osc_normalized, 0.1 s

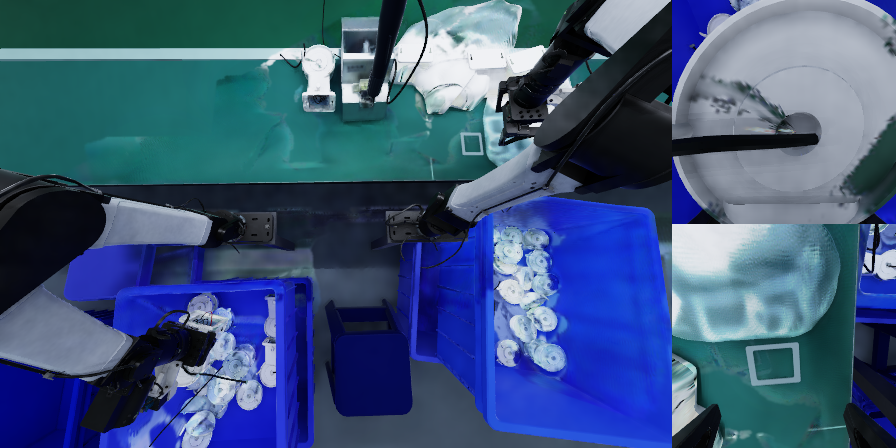R 231 -417 488, -4 -16 -99, -100 9 2, 90. L -275 332 373, -20 6 -98, 27 96 0, 65. Camera -90 -5 961, 17 -1 -98, -1 -100 1

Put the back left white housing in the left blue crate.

[0.006, 0.005, -0.019, -0.002, -0.003, 0.016, -0.91, 0.006, -0.001, -0.093, -0.004, -0.010, 0.071, 0.51]
